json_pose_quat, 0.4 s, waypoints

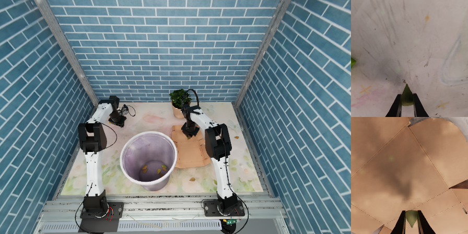R 410 -157 40, -2 -1 -100, -53 -85 2, 15. L 507 313 35, 13 -5 -99, -35 -94 0, 15. Camera -125 -45 883, 64 -2 -77, -1 -100 2
{"right": {"position": [0.410, -0.157, 0.040], "rotation": [0.006, 0.962, -0.274, -0.009], "gripper": 0.015}, "left": {"position": [0.507, 0.313, 0.035], "rotation": [0.013, 0.982, -0.177, 0.068], "gripper": 0.015}}

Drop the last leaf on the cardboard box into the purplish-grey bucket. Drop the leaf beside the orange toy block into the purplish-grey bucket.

{"right": {"position": [0.356, -0.126, 0.171], "rotation": [-0.053, 0.989, -0.095, 0.100], "gripper": 0.000}, "left": {"position": [0.428, 0.264, 0.155], "rotation": [0.031, 0.967, -0.211, 0.139], "gripper": 0.000}}
